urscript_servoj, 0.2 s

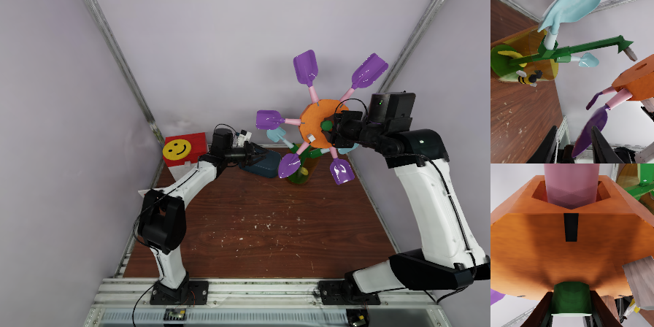R joints 11 89 118 -55 -7 100, 410 -200 440, 84 29 -47, -50 7 -86, 32. L joints -21 109 89 0 55 -61, 435 -10 279, 20 -96 -19, -16 -22 96, 36. Camera -49 63 800, 64 1 -77, 0 -100 -1
servoj([0.1968, 1.5618, 2.0648, -0.9640, -0.1212, 1.7377]) # right
rq_move(167) # right
servoj([-0.3598, 1.9040, 1.5554, 0.0023, 0.9659, -1.0694]) # left
rq_move(156) # left

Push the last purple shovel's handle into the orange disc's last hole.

servoj([0.1957, 1.5701, 2.0765, -0.9624, -0.1229, 1.7379]) # right
rq_move(255) # right
servoj([-0.3606, 1.8995, 1.5558, -0.0003, 0.9657, -1.0661]) # left
rq_move(154) # left
